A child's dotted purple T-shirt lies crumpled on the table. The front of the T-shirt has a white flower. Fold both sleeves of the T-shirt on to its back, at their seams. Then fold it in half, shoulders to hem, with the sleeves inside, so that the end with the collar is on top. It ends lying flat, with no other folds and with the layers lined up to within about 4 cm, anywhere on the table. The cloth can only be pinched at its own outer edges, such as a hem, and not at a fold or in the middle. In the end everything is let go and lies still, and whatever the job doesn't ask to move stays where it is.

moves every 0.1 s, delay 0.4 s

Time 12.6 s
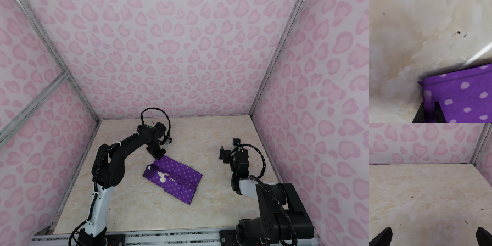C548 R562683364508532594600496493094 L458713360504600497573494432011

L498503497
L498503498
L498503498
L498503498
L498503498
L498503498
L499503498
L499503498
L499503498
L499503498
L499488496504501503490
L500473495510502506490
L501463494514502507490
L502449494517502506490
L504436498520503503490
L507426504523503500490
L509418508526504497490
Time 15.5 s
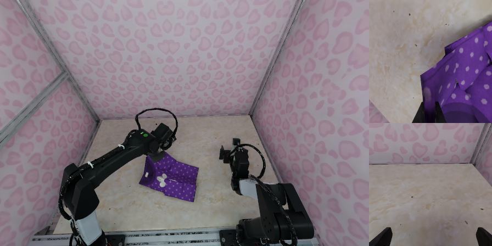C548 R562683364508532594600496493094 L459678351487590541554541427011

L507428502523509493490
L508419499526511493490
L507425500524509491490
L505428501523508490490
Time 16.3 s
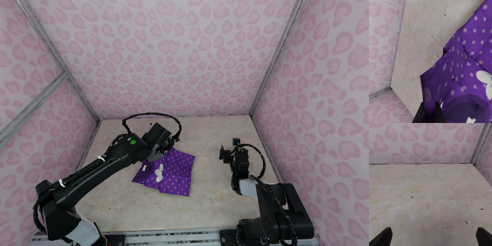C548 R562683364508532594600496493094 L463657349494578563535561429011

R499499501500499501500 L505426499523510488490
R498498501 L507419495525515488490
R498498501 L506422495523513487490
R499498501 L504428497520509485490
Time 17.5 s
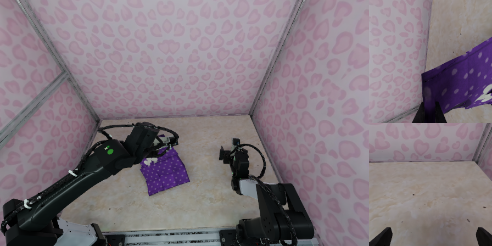C548 R561684364506534594600498495094 L466637347512561578511578438011

R491481507503493507489 L506418489520517481490
R492485505503494505494 L502422490520512481490
R489486505502492507500 L504417488521515480490
R492488504501494506500 L503423490519513481490
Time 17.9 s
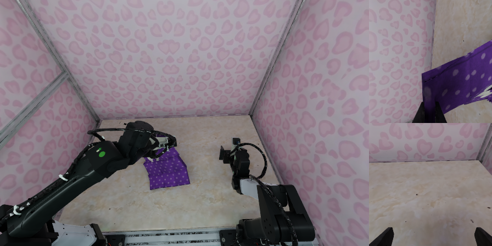C548 R560683364501535594600502498086 L468632346522558579505580440011

R494488504502495505500 L501426491518510481490
R496489503502497503500 L499428491517507481490
R492485505502494505500 L501417487520512480490
R493485505502495505494 L499417488520511480490
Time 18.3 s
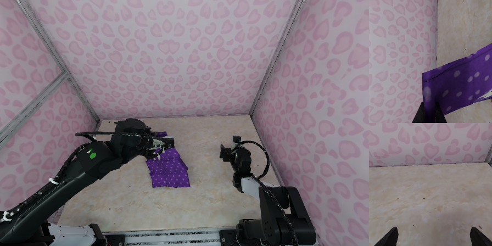C548 R558680366494534594600507504081 L470627345532554578501582443011

R495485505502495504494 L498417489520509480490
R497488503502497503500 L498419489519507480490
R498490502502498502500 L498421490519505480490
R498490502502498502500 L496421490519504480490
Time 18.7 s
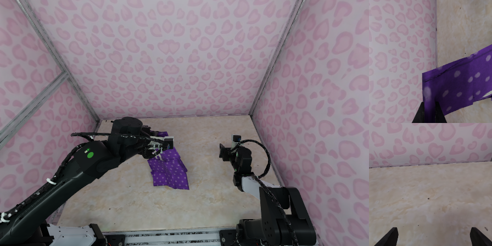C548 R557680366491535593599509506080 L471627345536553576498582443011

R498489502503498501500 L496421491519504480490
R499490502503499501500 L495426491518503481490
R494488504502496504500 L498428491518509482490
R490486506501492507500 L503438491516516485490
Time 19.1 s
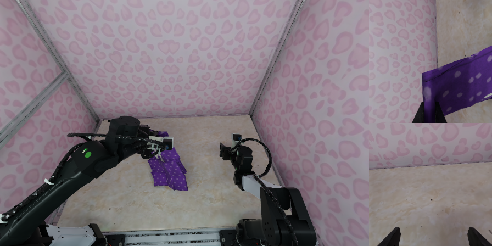C548 R557679366488535593599511508076 L471625344540552575497583444011

R486484507500489510494 L509452493514521488490
R484485506500487511494 L514462493512525490490
R481488505498486512491 L517468490511527490490
R480490504498485513494 L517467488511528488490
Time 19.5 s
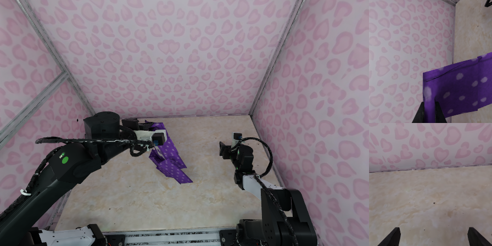C548 R555675368484532593598515512076 L469604342552532579508590458011

R478490505497484514490 L517465487512528487490
R478492506496483514493 L517464486511528487490
R476492507495481516487 L517465487510527487490
R474491507495480517490 L517467488509526487490
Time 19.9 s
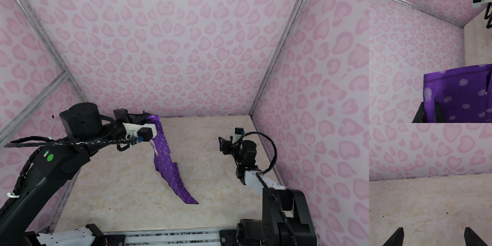C548 R552669370471527592595523522067 L471596341567522571509593463011

R473489507495478518486 L516473491507525487490
R472487507496477519491 L514479493505524488490
R472484507497477519491 L512485496503523488490
R472481507498477519500 L510490498502522488490
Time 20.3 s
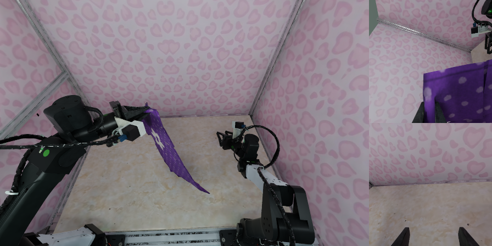C548 R546661374451521585584538539050 L474584338585504552513595472011

R472479507498477519500 L509498501501522488490
R472477507499477519500 L509507504498522489490
R479486503499483514500 L508511507497516493490
R481488502499484512500 L507512507496514494490
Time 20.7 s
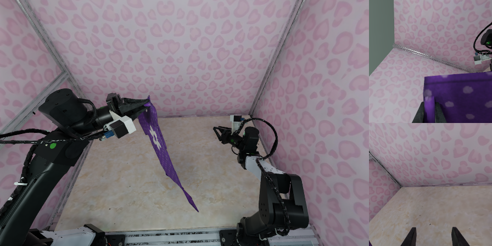C548 R539655377432512572566554553038 L477575334594489532519595476011

R480489501499485512500 L505510506496513494490
R480488504499486511500 L504512508495513494490
R485495503499490508500 L505515513493509496490
R488497502498491507500 L505517514492508497490
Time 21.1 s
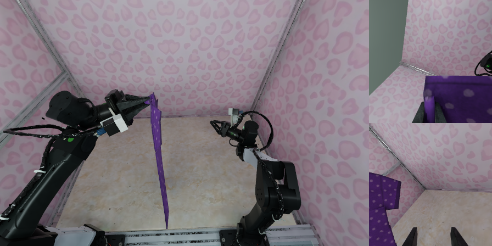C548 R535649380420501560548563562038 L478573334597480516524594476011

R489498503499492507500 L505516513491506498490
R489500505498493507500 L504517514491506498490
R489502505498494506500 L505519518490505498490
R490501504497494506500 L506521520489505498490
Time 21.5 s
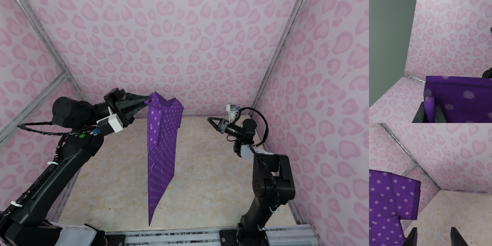C548 R531644381413492548532566568038 L479572332596473503527593476011

R491500505498495506500 L506521521488505499490
R491502505498495506500 L506520520488505499490
R493506505497497504500 L505519520488503500490
R495509504497498503500 L505518520488501500490
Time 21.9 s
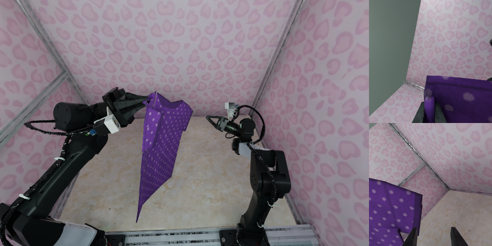C548 R528642382410488542523568570038 L478571330595470497528593477011

R496510504497500502500 L505517520488500501490
R497511505497500501500 L506517521488500501490
R497512506496501501500 L506518522487499501490
R497512506496501501500 L506517521488499501490
